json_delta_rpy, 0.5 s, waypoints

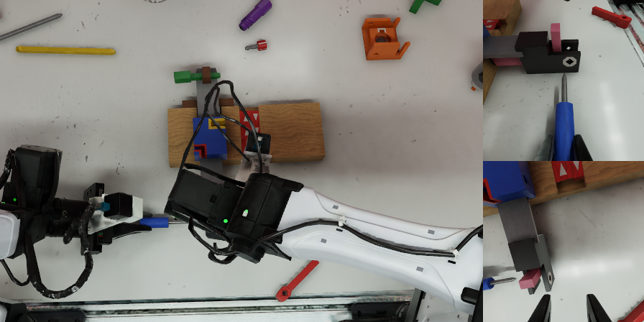R 162 -37 89, 27 0 -96, -17 -98 -5, 32. L 165 119 25, 2 -87 -49, -100 -1 -1, 16. Camera 0 0 854, 31 -5 -95, -3 -100 4

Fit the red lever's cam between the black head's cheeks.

{"right": {"position": {"x": -46.8, "y": -111.5, "z": -14.0}, "rotation": {"roll": 4.8, "pitch": 36.1, "yaw": -29.9}}, "left": {"position": {"x": 0.2, "y": 0.1, "z": -0.1}, "rotation": {"roll": 0.1, "pitch": 0.0, "yaw": 0.0}, "grip": 0.00}}
